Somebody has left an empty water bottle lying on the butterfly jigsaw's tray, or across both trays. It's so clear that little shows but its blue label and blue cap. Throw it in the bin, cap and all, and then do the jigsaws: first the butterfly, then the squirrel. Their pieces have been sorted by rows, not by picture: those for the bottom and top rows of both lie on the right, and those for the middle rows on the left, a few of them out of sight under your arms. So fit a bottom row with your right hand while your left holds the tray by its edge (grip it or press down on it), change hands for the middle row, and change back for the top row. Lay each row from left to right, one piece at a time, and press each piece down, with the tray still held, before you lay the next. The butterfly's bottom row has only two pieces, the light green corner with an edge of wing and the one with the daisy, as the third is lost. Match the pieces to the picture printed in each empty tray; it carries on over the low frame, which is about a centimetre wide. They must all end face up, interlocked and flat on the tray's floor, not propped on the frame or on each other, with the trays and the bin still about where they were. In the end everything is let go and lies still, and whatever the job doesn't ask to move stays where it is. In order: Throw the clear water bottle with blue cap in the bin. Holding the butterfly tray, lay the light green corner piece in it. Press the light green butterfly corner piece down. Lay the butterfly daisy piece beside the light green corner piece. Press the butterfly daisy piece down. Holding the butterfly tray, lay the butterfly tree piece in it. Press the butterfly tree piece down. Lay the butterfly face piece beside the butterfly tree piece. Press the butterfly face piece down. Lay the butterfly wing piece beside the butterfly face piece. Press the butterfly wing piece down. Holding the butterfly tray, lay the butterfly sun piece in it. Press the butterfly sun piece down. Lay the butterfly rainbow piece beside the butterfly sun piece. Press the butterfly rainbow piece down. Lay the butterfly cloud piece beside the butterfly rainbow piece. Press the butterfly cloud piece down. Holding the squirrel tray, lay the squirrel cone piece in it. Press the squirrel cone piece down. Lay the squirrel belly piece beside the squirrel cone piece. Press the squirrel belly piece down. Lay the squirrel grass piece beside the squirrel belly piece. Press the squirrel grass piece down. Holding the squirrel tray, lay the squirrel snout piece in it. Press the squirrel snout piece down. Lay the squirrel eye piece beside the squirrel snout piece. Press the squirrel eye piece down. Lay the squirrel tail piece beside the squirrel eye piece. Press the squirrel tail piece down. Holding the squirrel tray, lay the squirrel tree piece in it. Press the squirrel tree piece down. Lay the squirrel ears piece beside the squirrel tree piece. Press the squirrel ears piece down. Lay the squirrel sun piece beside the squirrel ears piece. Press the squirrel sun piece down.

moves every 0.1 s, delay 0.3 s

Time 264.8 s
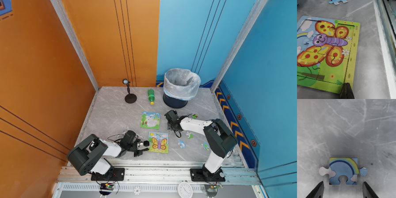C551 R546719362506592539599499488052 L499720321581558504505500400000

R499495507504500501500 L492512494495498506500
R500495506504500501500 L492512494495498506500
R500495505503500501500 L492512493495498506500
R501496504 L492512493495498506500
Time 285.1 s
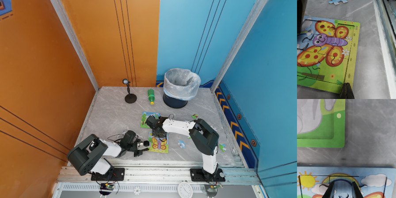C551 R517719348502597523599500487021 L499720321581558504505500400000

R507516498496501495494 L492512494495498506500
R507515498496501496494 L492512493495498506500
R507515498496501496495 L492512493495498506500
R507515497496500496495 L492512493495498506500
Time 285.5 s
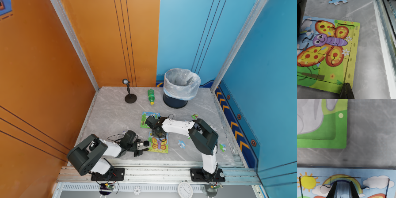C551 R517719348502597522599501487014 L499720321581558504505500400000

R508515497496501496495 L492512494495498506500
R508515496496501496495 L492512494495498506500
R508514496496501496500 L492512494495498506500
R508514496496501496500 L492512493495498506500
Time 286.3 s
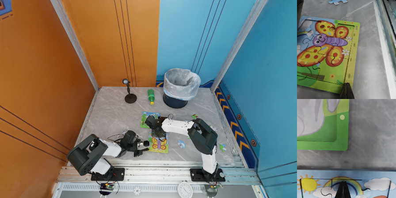C551 R517719348502597523599500487000 L499720321581558504505500400000

R508513496497501496500 L492512494495498506500
R508513496497501496500 L492512493495498506500
R508513496497501496500 L492512493495498506500
R508513496497501496500 L492512493495498506500
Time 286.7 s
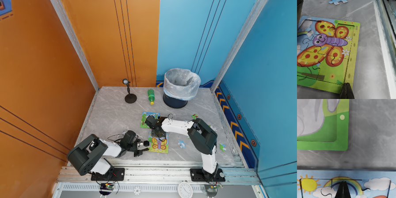C551 R517719348503597522599500487000 L499720321581558504505500400000

R504507498498500498500 L492512494495498506500
R500502500500500500500 L492512494495498506500
R499502500 L492512494495498506500
R498502501 L492512493495498506500
R496502501 L492512493495498506500
R495502501 L492512493495498506500
R495502501 L492512494495498506500
R496502501 L492512494495498506500
R496501500 L492512494495498506500
R496501501 L492512493495498506500
R496501501 L492512493495498506500
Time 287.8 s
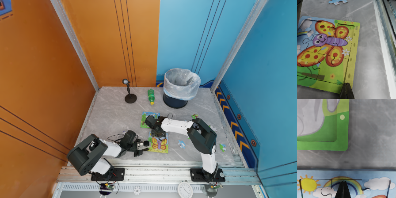C551 R517719348504598522599499487000 L499720321581558504505500400000

R497500501 L492512493495498506500
R498501501 L492512494495498506500
R498501501 L492512494495498506500
R498500501 L492512494495498506500
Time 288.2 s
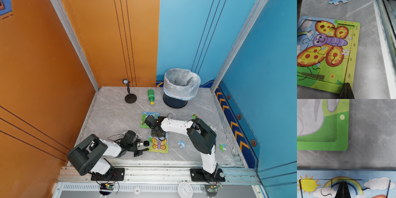C551 R517719348504598521599499487000 L499720321581558504505500400000

R498500501 L492512493495498506500
R498500501 L492512493495498506500
R498500501 L492512493495498506500
R498500501 L492512494495498506500
R498500501 L492512494495498506500
R498500501 L492512494495498506500
R498500501 L492512493495498506500
R498500501 L492512493495498506500
R498500501 L492512493495498506500
R498500501 L492512494495498506500
R498500501 L492512494495498506500
R498500501 L492512494495498506500
R494485505503500504500 L492512494495498506500
R490470508506500508500 L492512493495498506500
R489467508506500509500 L492512493495498506500
R489464509507500509500 L492512493495498506500
R491465507506500508500 L492512494495498506500
R492467506505500507500 L492512494495498506500
R494470505504500506500 L492512493495498506500
R495471504504500505500 L492512493495498506500
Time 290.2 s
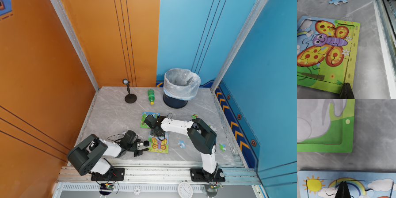C551 R515718350501597524599502487000 L499720321581558504505500400000

R496472503504500505500 L492512493495498506500
R496473503504500505500 L492512494495498506500
R504469500506500503509 L492512494495498506500
R513471496506500501509 L492512494495498506500
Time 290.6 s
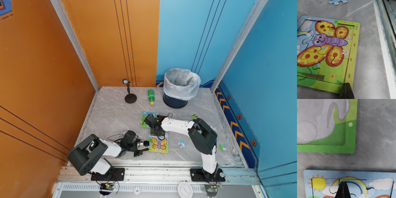C551 R514716350500597525599503487000 L499720321581558504505500400000

R528485490509501496508 L492512493495498506500
R540501485510501491500 L492512493495498506500
R539511485509501490500 L492512493495498506500
R529514492509501492500 L492512494495498506500
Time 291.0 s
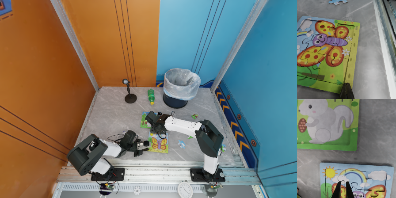C551 R515706350494595531599510488007 L499720321581558504505500400000

R520513499510502495500 L492512494495498506500
R517514500509502496500 L492512494495498506500
R514512500508502497500 L492512493495498506500
R509511502507501498500 L492512493495498506500
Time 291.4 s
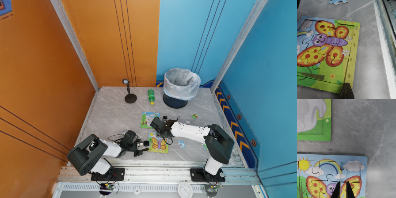C551 R526710344503593536599501488007 L499720321581558504505500400000

R505509503506501499500 L492512493495498506500
R503510504504501499500 L492512494495498506500
R503510503503501499500 L492512494495498506500
R504512502503501498500 L492512494495498506500
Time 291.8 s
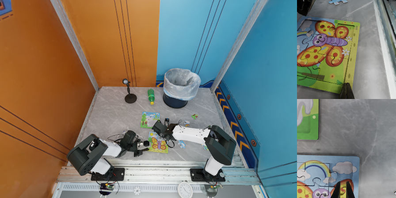C551 R529713343505592540599500488007 L499720321581558504505500400000

R506516500502501497500 L492512493495498506500
R507516500502501496500 L492512493495498506500
R507514500501501496500 L492512493495498506500
R507513500501501496500 L492512494495498506500
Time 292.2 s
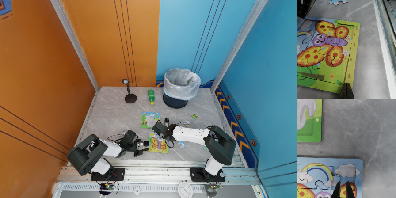C551 R528714344503591542599503488007 L499720321581558504505500400000

R507512499501501496500 L492512494495498506500
R508512499500501496500 L492512494495498506500
R508512499500501495500 L492512493495498506500
R507511499500501496500 L492512493495498506500
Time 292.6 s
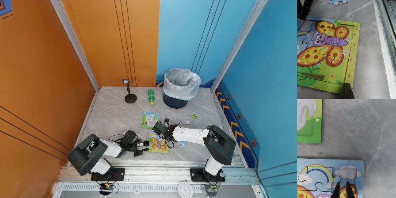C551 R527714344502591542599504488007 L499720321581558504505500400000

R504506499 L492512493495498506500
R502502500 L492512494495498506500
L492512494495498506500
L492512494495498506500
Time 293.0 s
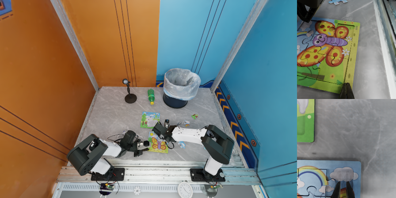C551 R529717344506591542599500487007 L499720321581558504505500400000

L492512493495498506500
L492512493495498506500
L492512493495498506500
R499502500 L492512494495498506500
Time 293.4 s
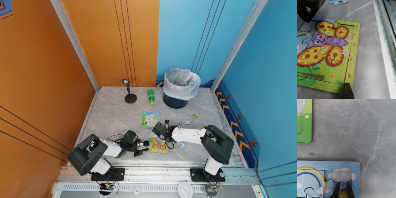C551 R529717344506590543599500487007 L499720321581558504505500400000

R499503500 L492512494495498506500
R499505500 L492512494495498506500
R500506500 L492512493495498506500
R500505499 L492512493495498506500
R500505499 L492512494495498506500
R500504499 L492512494495498506500
R500504499 L492512494495498506500
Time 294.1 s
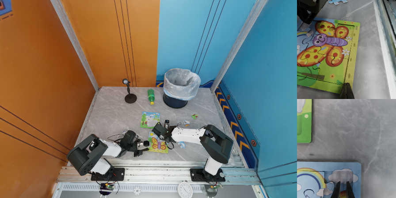C551 R529719344506590543599500487007 L499720321581558504505500400000

R500503499 L492512493495498506500
R500502499 L492512493495498506500
L492512493495498506500
L492512494495498506500
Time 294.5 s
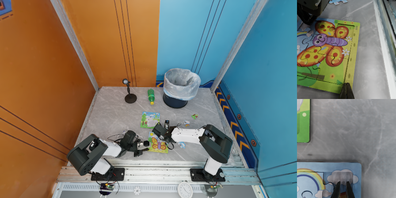C551 R529719344506590543599500487007 L499720321581558504505500400000

L492512494495498506500
L492512494495498506500
L492512493495498506500
L492512493495498506500
L492512493495498506500
L492512494495498506500
L492512494495498506500
L492512494495498506500
L492512493495498506500
R500500500500500500512 L492512493495498506500
R500500500500500500512 L492512493495498506500
R500500500500500500507 L492512494495498506500
L492512494495498506500
L492512494495498506500
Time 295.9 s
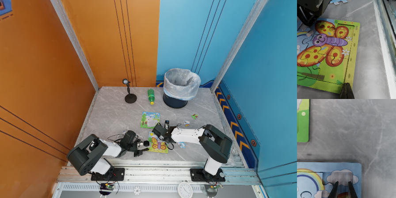C551 R529720344506590543599500487018 L499720321581558504505500400000

L492512493495498506500
L492512493495498506500
L492512493495498506500
L492512494495498506500
L492512494495498506500
L492512494495498506500
L492512493495498506500
L492512493495498506500
L492512493495498506500
L492512494495498506500
L492512494495498506500
L492512494495498506500
L492512493495498506500
L492512493495498506500
R494486504503500504500 L492512493495498506500
R488471509506500508500 L492512494495498506500
R487468509507500509500 L492512494495498506500
R486466510507500510500 L492512494495498506500
R496469514505501508500 L492512493495498506500
R507473517503503505500 L492512493495498506500
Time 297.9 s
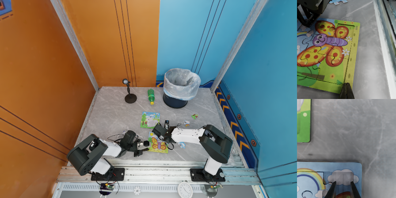C551 R529718344504590544599502487018 L499720321581558504505500400000

R520475521502504503500 L492512493495498506500
R528476525501504502500 L492512494495498506500
R527478523500503502500 L492512494495498506500
R529482521500502501535 L492512494495498506500
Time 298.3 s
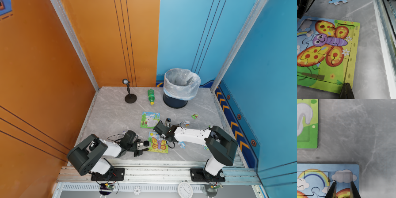C551 R532713347504589546598505483018 L499720321581558504505500400000

R530485520499501501535 L492512493495498506500
R533487522499501501519 L492512493495498506500
R523488516 L492512493495498506500
R523491515500499501500 L492512494495498506500
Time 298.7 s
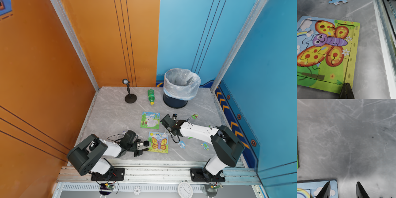C551 R543710354508590544597503475052 L499720321581558504505500400000

R525493517501499501500 L492512494495498506500
R532494521501501501500 L492512494495498506500
R525493518 L492512493495498506500
R521495519503499501500 L492512493495498506500
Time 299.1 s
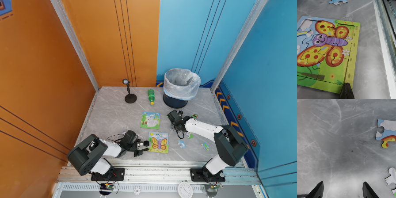C551 R553710359511591541596501471052 L499720321581558504505500400000

R523498521503499501500 L492512493495498506500
R528500523503500500500 L492512494495498506500
R524501521503501500500 L492512494495498506500
R518504518 L492512494495498506500
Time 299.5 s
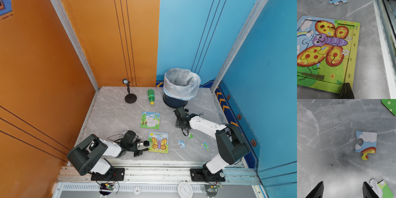C551 R564710363514591539594500466052 L499720321581558504505500400000

R513504517502498501500 L492512493495498506500
R514504517502499501500 L492512493495498506500
R511503516 L492512493495498506500
R505499514503498501500 L492512494495498506500
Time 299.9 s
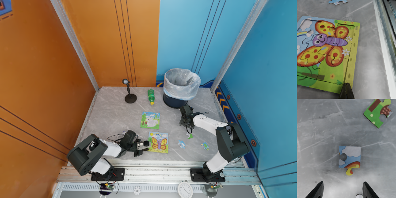C551 R573712367517591538592498462052 L499720321581558504505500400000

R500500513504497502500 L492512494495498506500
R497501511504497502500 L492512494495498506500
R497504510504498502500 L492512493495498506500
R497505508503498502500 L492512493495498506500
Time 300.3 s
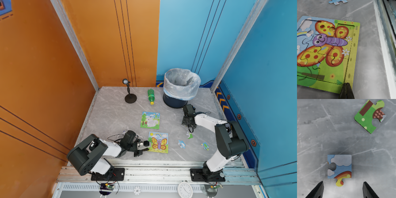C551 R577715369519591537592497461052 L499720321581558504505500400000

R498505508503498502500 L492512493495498506500
R498505508503498502500 L492512494495498506500
R498503508504498502500 L492512494495498506500
R498501508503498502500 L492512494495498506500
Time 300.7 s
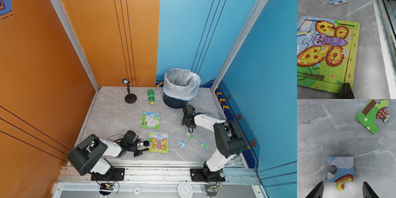C551 R577717369518591537592497461052 L499720321581558504505500400000

R498498508503498502500 L492512493495498506500
R498497509503498501500 L492512493495498506500
R498496509503498501500 L492512493495498506500
R498496509503498501500 L492512494495498506500
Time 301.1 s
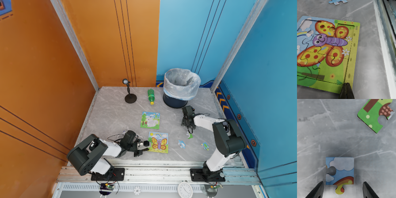C551 R577719369518591537592497461052 L499720321581558504505500400000

R498496508503499502500 L492512494495498506500
R498496506503499501500 L492512494495498506500
R498497505 L492512493495498506500
R498498503 L492512493495498506500
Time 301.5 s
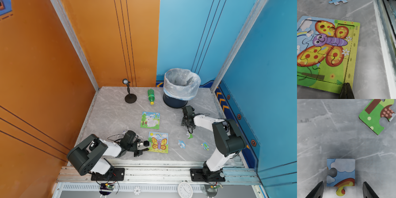C551 R576719370517591538593498462052 L499720321581558504505500400000

R499498501 L492512493495498506500
L492512494495498506500
L492512494495498506500
L492512494495498506500
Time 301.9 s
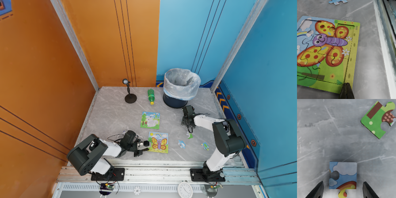C551 R576718371517590540593499463052 L499720321581558504505500400000

R498501500 L492512493495498506500
R496503499 L492512493495498506500
R497505499 L492512493495498506500
R499507498 L492512494495498506500
R499509497 L492512494495498506500
R499510496 L492512494495498506500
R500510495 L492512493495498506500
